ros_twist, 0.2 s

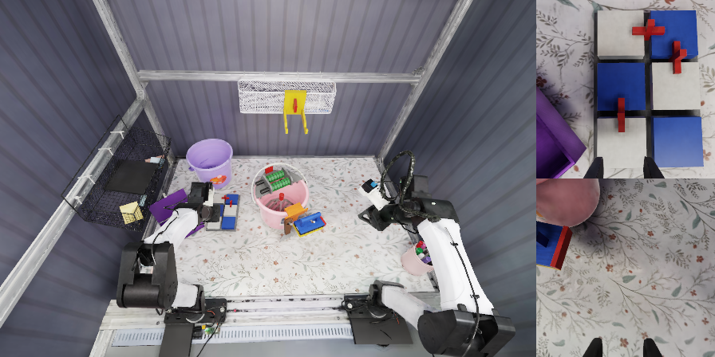R 239 -271 230, 47 34 -81, 56 -83 -3, 28. L 334 287 95, 50 -2 -87, -4 -100 0, 28. Camera -141 71 878, 64 -2 -76, -2 -100 1

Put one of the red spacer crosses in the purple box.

right_twist: {linear: {x: 0.000, y: 0.000, z: 0.000}, angular: {x: 0.00, y: 0.00, z: 0.00}}
right_gripper: {position: 0.028}
left_twist: {linear: {x: 0.017, y: 0.003, z: -0.028}, angular: {x: 0.01, y: -0.01, z: 0.00}}
left_gripper: {position: 0.029}
